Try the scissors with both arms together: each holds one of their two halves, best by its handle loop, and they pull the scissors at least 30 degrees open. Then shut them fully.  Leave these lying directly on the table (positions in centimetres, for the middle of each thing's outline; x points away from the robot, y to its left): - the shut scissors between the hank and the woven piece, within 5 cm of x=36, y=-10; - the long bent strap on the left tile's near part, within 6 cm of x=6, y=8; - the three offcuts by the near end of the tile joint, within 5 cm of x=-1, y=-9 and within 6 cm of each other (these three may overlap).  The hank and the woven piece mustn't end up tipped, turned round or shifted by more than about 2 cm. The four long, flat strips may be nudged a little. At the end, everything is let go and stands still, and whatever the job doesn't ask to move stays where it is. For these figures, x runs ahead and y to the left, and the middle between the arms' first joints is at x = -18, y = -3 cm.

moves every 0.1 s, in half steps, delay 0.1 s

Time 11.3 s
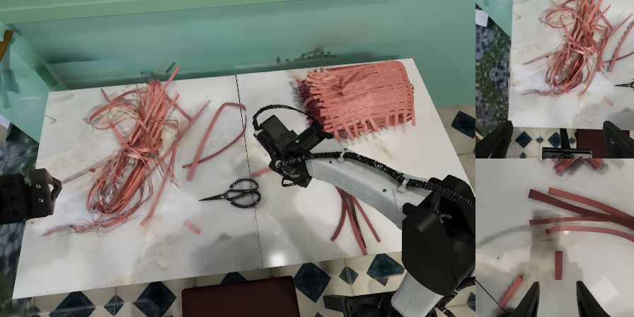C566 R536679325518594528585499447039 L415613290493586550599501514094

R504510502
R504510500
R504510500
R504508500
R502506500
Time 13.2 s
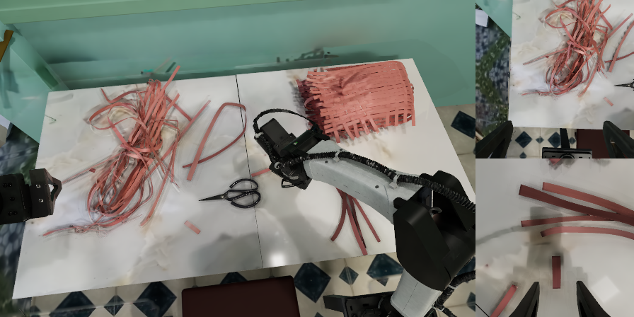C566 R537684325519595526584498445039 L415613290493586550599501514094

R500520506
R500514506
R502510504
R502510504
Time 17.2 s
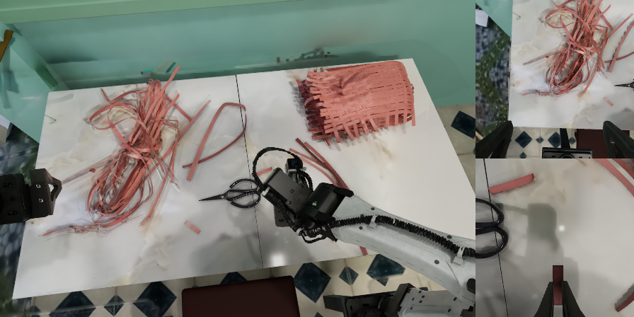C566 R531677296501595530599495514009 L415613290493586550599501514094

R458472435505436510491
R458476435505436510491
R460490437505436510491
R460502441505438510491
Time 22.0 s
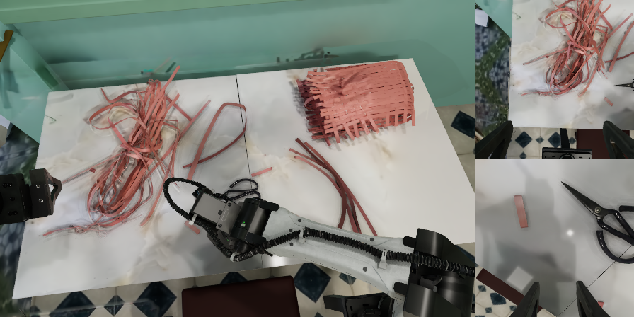C566 R489675285484597516568499574039 L415613290493586550599501514094

R445486514497490492500
R455496509497490490500
R461502509495490488500
R457506511497490490500
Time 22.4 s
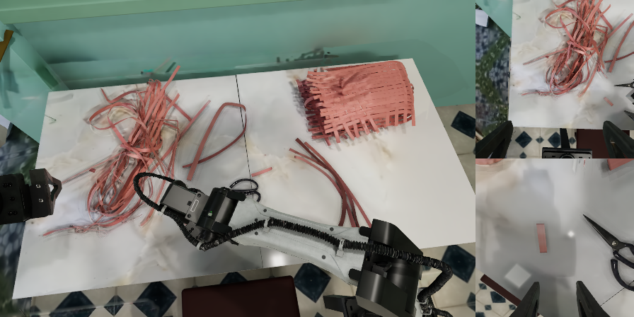C566 R477675288484598514563499578039 L415613290493586550599501514094

R463508509497492490500
R477504506497494490500
R488504505499496492500
R498506504500498494500
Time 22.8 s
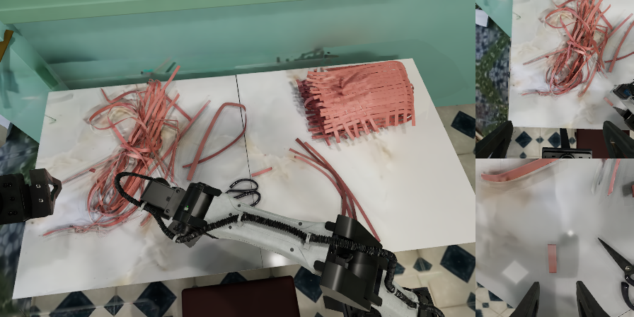C566 R470679289486598511559499580039 L415613290493586550599501514094

R502506504
R500508506
R497512508
R495512508
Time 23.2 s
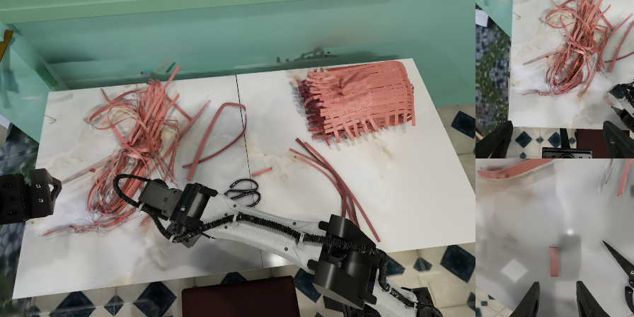C566 R470681288488599510559499581039 L415613290493586550599501514094

R493510510
R495504508
R495498510
R493494510
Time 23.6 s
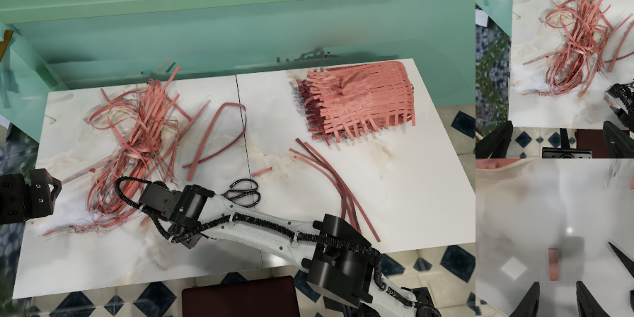C566 R471683288489599510559498581039 L415613290493586550599501514094

R493494510
R493494510
R493494510
R493494510
R495492508
R498494506
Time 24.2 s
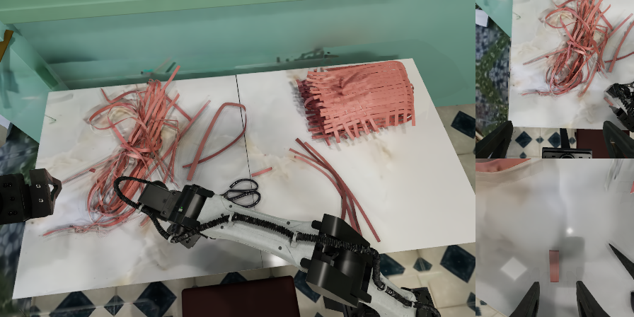C566 R470683288489599510559499581039 L415613290493586550599501514094

R500496504
R502498504
R504498504
R504500502
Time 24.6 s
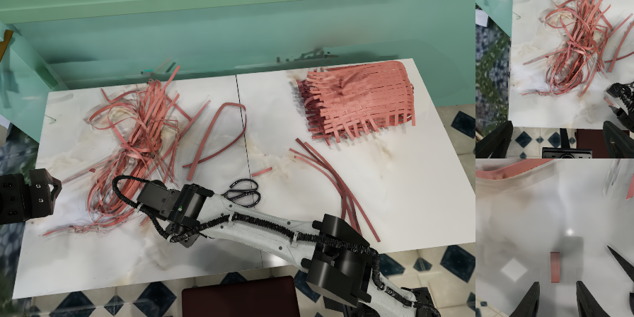C566 R469682288488599510559499581039 L415613290493586550599501514094

R504500502
R504500504
R502500504
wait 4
R498512500500502500500
R496522498498504500500
R496528496498506498500
R496528494498508500500
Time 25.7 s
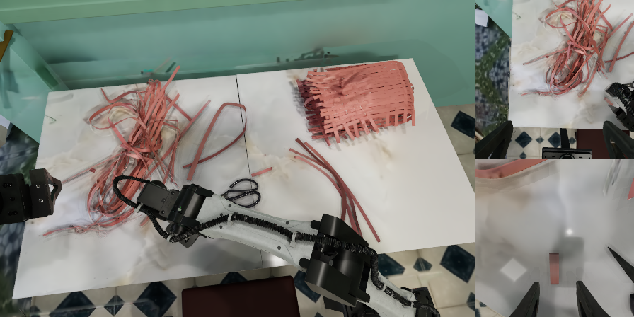C566 R469684289489599510559498581039 L415613290493586550599501514094

R494522496500506502500
R492516495
R494520494
R499524492
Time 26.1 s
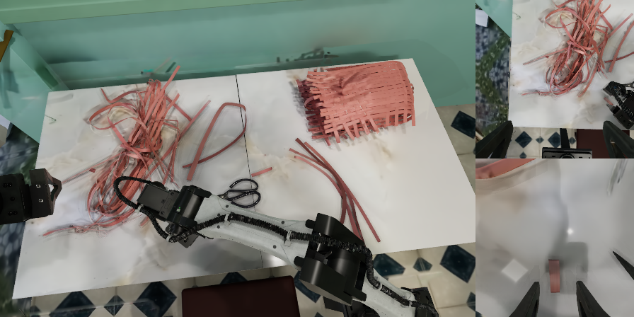C566 R468686289488599511560498580039 L415613290493586550599501514094

R503530490
R505534490
R507530488
R505526488
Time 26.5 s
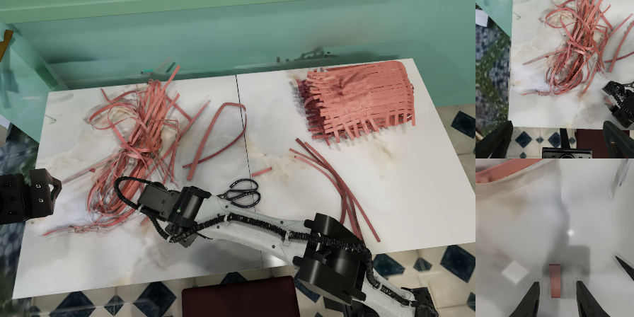C566 R468687289488599511561499580039 L415613290493586550599501514094

R505520490
R505518490
R507518488
R505518488
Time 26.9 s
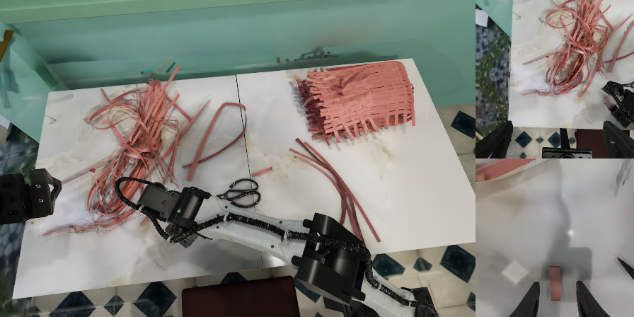C566 R468688289488599511561499579039 L415613290493586550599501514094

R505514490
R500506494
R500506494
R500504496500500500461
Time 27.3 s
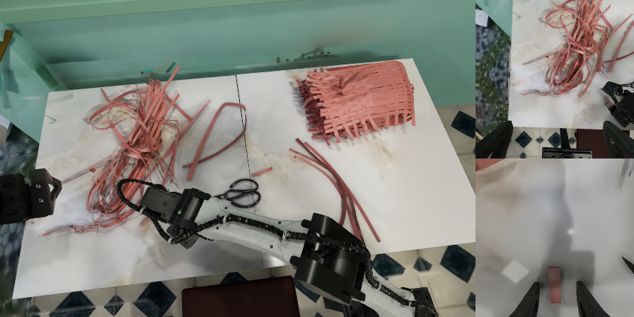C566 R469689289489599511561498579039 L415613290493586550599501514094

R502500500500500500461
R508500503500500498483
R510500505500502498490
R511498509500502498490
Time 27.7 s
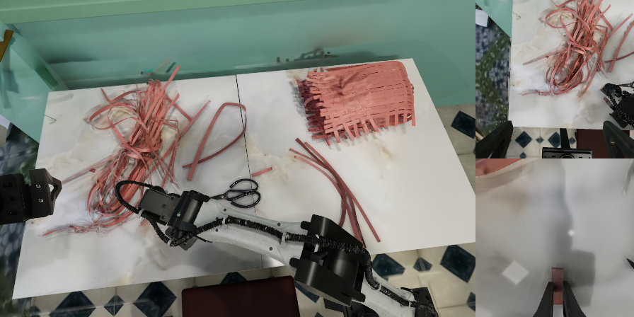C566 R468689288488599511561499579010 L415613290493586550599501514094

R511496511500502498490
R511496511
R511496511
R511476511
R511454511
R524418502500502498490
R536384497502506500490
R559386490502510502490
R575390485504514506490
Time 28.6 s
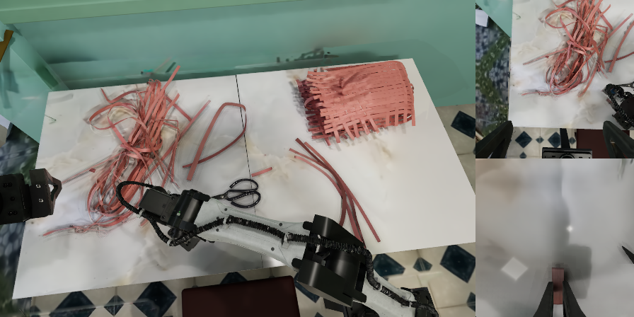C566 R472685287492599510562497578010 L415613290493586550599501514094

R592412478504516506490
R561440490502512506490
R553456494503514508490
R553462494503516512490
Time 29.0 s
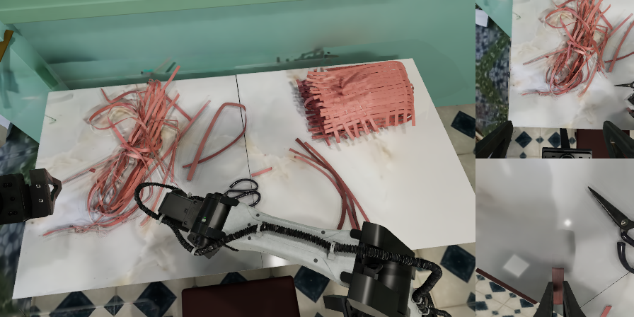C566 R484678282494599510566496575010 L415613290493586550599501514094

R573462487503518510490
R546452497505514514490
R540448503507516517490
R548456499507516517490
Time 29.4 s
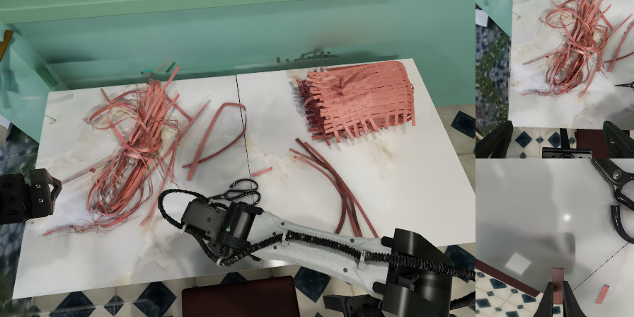C566 R496678278495599510570496571010 L415613290493586550599501514094

R571464491505518512490
R550462498505514512490
R544474499505516512490
R546490499505516512490
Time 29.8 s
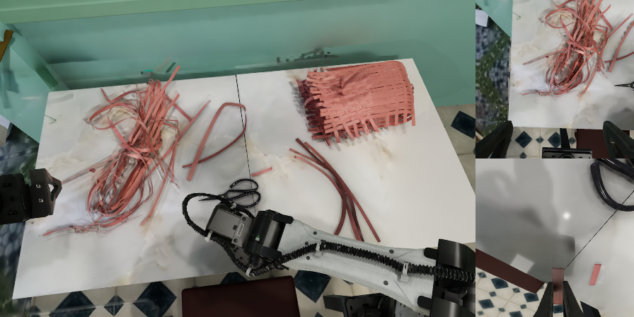C566 R507677275495599511575496567010 L415613290493586550599501514094

R561502494505518510490
R538490501505514510490
R507494511507510515490
R489502515507506515490
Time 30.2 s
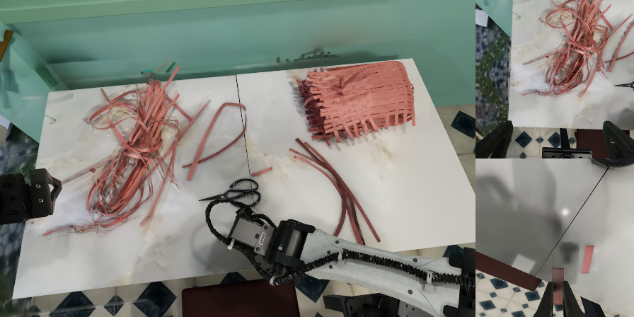C566 R516681273497599511578495562010 L415613290493586550599501514094

R493514514505506512490
R493508514505504510490
R489502515505504510490
R489500515503504508490
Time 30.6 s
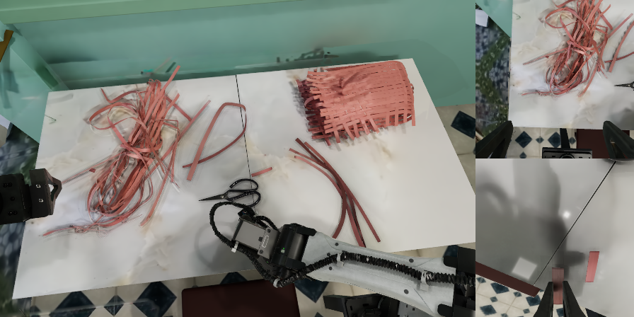C566 R516685273495599512579497562010 L415613290493586550599501514094

R491500513504504506490
R495504512502504504490
R499506510
R499506510
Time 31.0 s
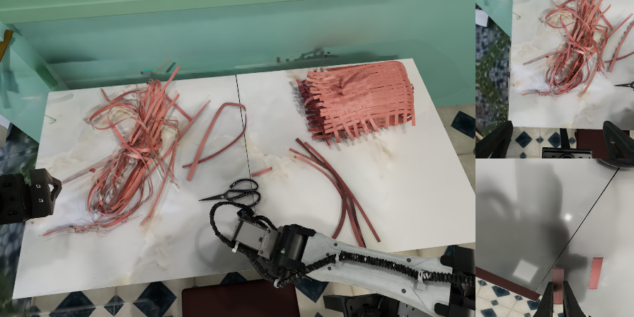C566 R515686273493599513579497561010 L415613290493586550599501514094

R499506510
R497506512
R497506510
R497506510
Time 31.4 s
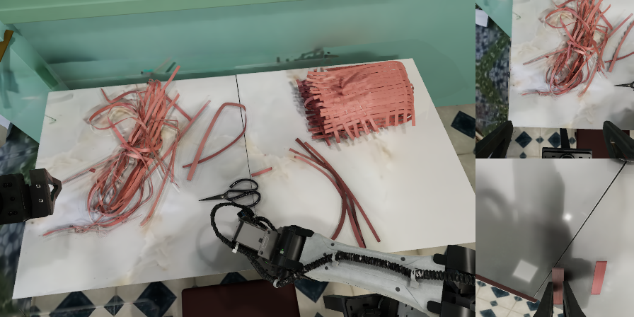C566 R515689273494599513579497561010 L415613290493586550599501514094

R497502510
R497498510
R499496510
R499496510
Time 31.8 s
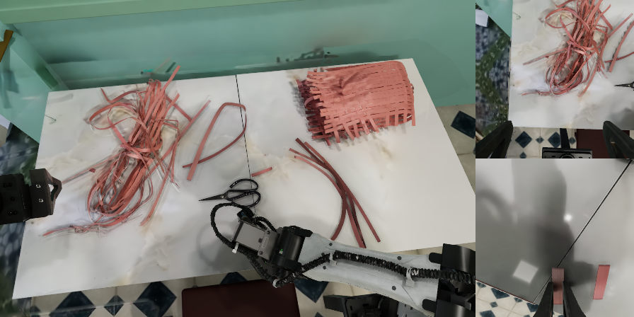C566 R515689273493599513579498561010 L415613290493586550599501514094

R501496508
R501496508
R500496504
R500496502
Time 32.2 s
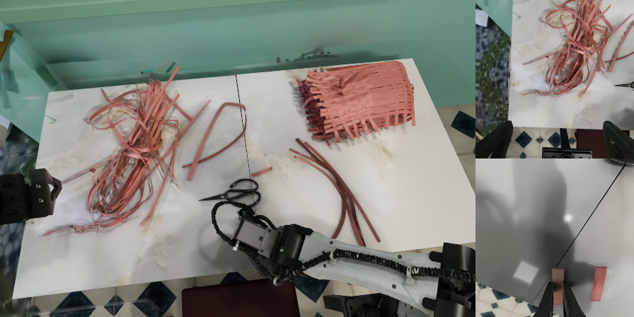C566 R515689274493599513580498560010 L415613290493586550599501514094

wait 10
R498498502
R498498502
hold
hold
hold
R498498500500500502522
R498498500500500502522
R498498500500498502518
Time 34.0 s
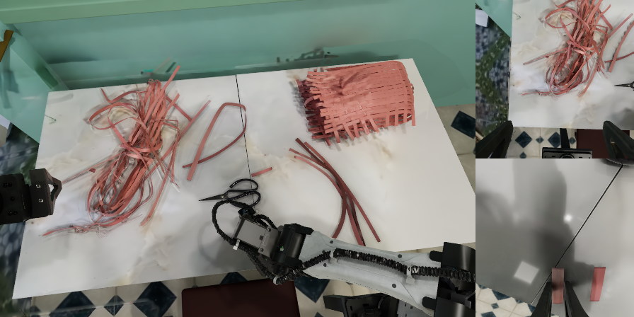C566 R515689274493599513580498560030 L415613290493586550599501514094

hold
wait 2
R498474498
R498452498
R497432514498484500500
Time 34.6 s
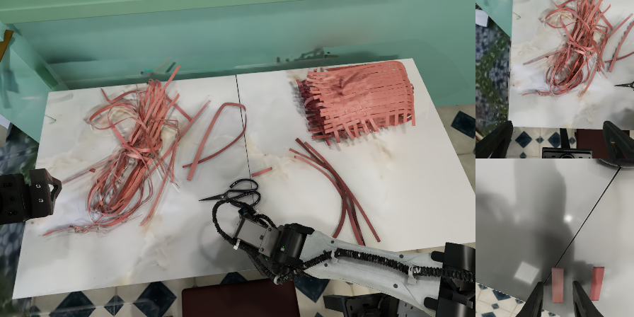C566 R515687275491599514580499560031 L415613290493586550599501514094

R498420528496470496500
R501438542495456492500
R507462545491446489500
R511486543489438485500
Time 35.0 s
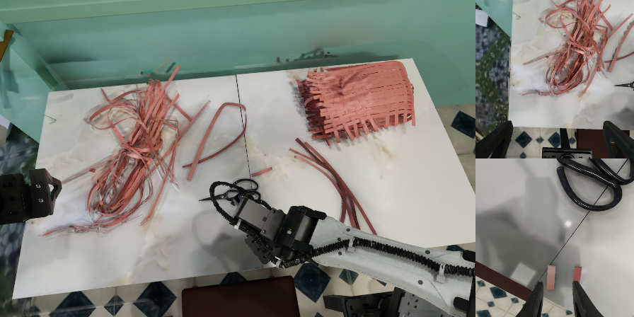C566 R513676283488598515572499569031 L415613290493586550599501514094

R509502545487434483500
R505514544487430483500
R503516544487430483500
R501512544487430485500
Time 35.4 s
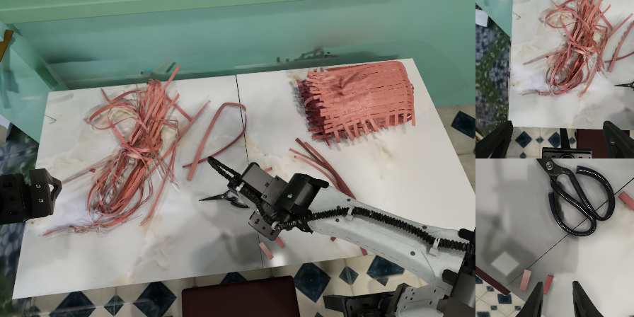C566 R515675294490599511551495586031 L415613290493586550599501514094

R497510546487430487500
R499512544487430487500
R501516544487432485500
R503518542487432485500
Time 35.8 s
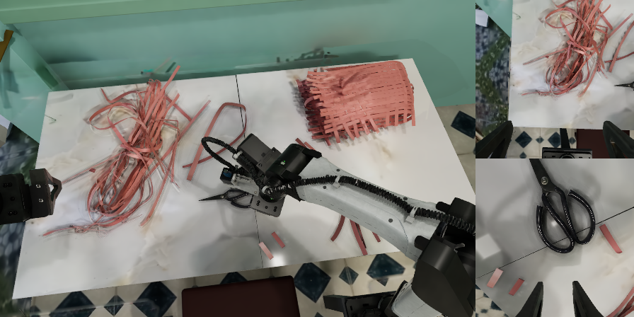C566 R514674305492599509524493597031 L415613290493586550599501514094

R503518542487432485500
R505520542487432485500
R505520542487432485500
R507526539487438485500
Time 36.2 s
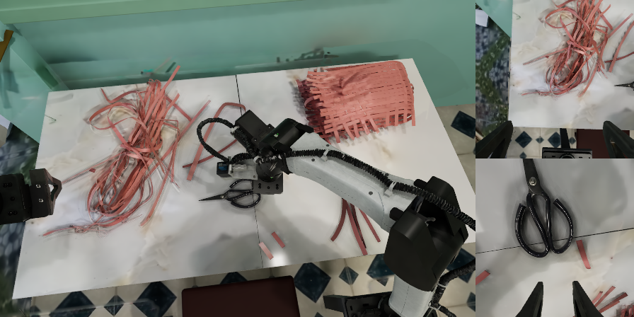C566 R513674316494600507494492600031 L415613290493586550599501514094

R510530531487444485500
R511532521487452485500
R511530509487464485500
R510532501489474487500
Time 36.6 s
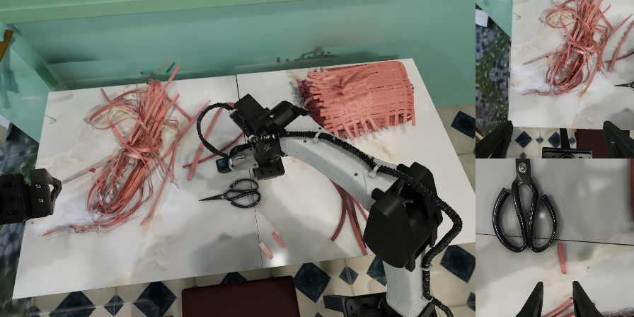C566 R513675323496600506473493596031 L415613290493586550599501514094

R510536497489482489500
R510538499489488489500
R508540501489490489500
R506540502489492491500
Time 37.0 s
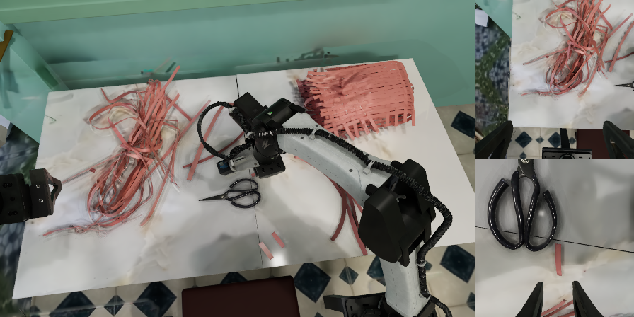C566 R513677324497600505467494594031 L415613290493586550599501514094

R506538502491492491500
R506536500491494491500
R506532498490494493500
R504528496490496493500
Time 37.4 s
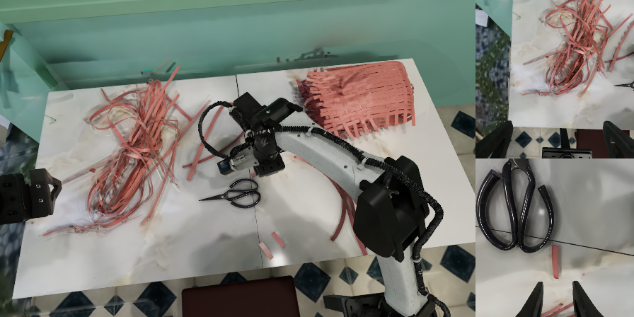C566 R513679325498600505465495594031 L415613290493586550599501514094

R504526494490496493500
R502526494490496493500
R503526492490496493500
R505526492490496493500
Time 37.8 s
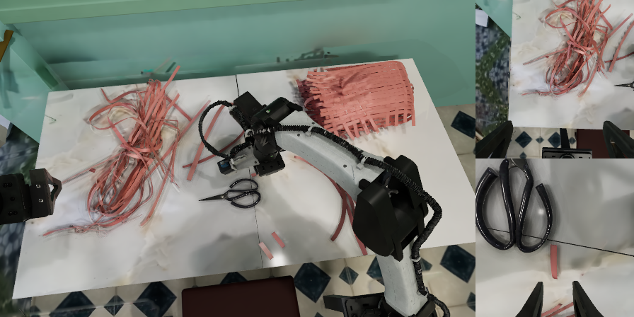C566 R513680326498600505465495593031 L415613290493586550599501514094

R507524490490498493500
R507514490494498496500
R504502494
R502496496
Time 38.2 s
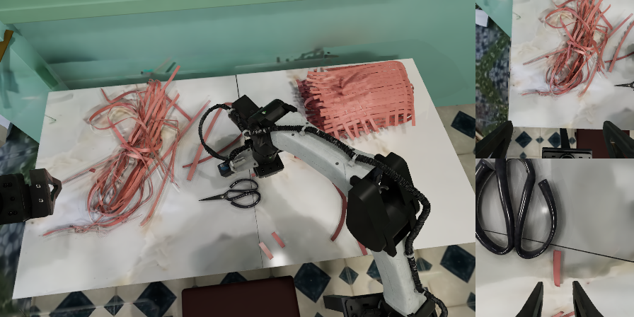C566 R514683325501600501463499593031 L415613290493586550599501514094

R502496498
hold
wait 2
R504510500500502500508
R506518502500502500508
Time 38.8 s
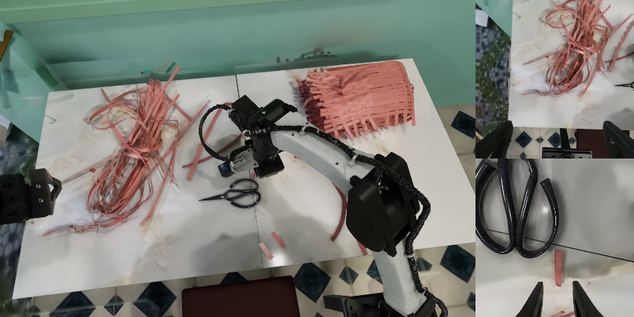C566 R514683325501600501463499593035 L415613290493586550599501514094

R508526503500502500505
R508530503
R504530502
R500528506
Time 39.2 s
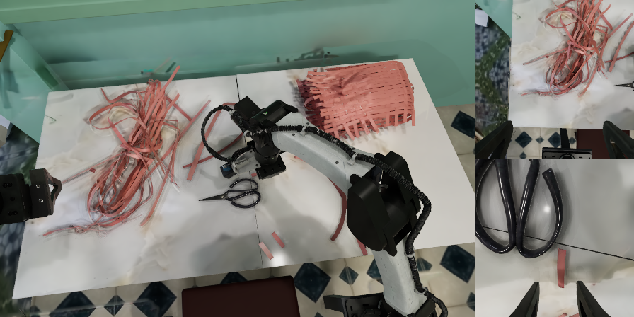C566 R516685324502600500464501593039 L415613290493586550599501514094

R498528506
R498528506
R498530504
R498530504
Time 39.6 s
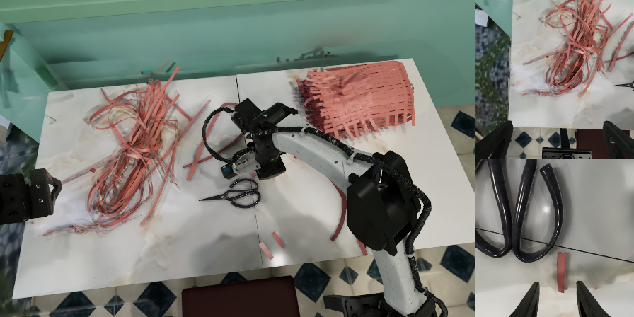C566 R516687324502600500464500593039 L415613290493586550599501514094

R498528504
R498524504
R500524504
R500524502
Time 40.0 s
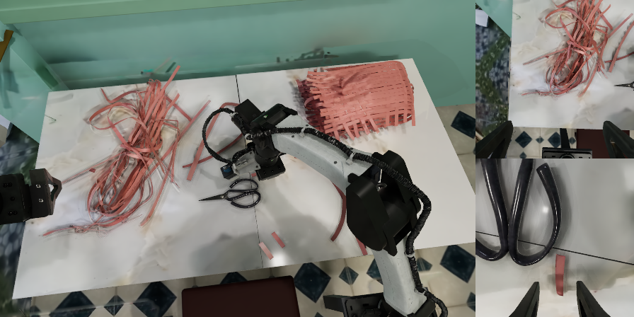C566 R515687325501600501464499593039 L415613290493586550599501514094

R500524502
R500524500
R500520500
R500514502
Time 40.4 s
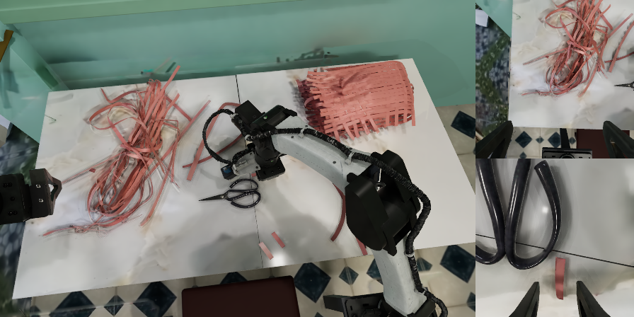C566 R516689325501600501464500593039 L415613290493586550599501514094

R500506502
hold
hold
R500500500500500500460 L506506504500500500460
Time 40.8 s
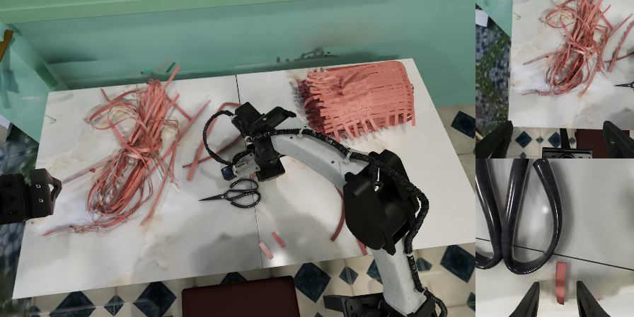C566 R516690325501600501464500593039 L415613290493586550599501514094

R500498500500500500460 L509510511500500500460
R502498498500500500483 L517520519498502500467
R502498496500500500493 L522528526498502500487
R502496494500500498493 L528536536498502500493
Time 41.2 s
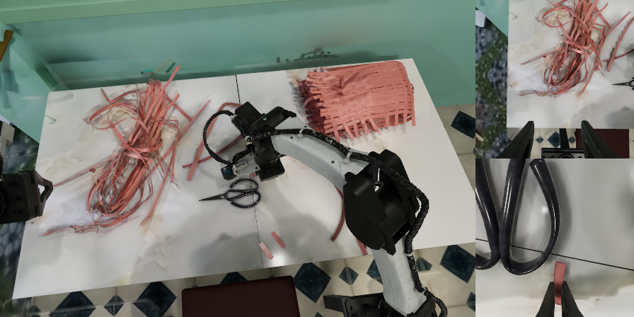C566 R516690325501600501464499593007 L418615291495587549599500510043

R504494494500500498493 L529542544498502502500
R504494494 L531546550498502502500
R502494494 L530548554496502502500
R503470492 L532550556496502502500
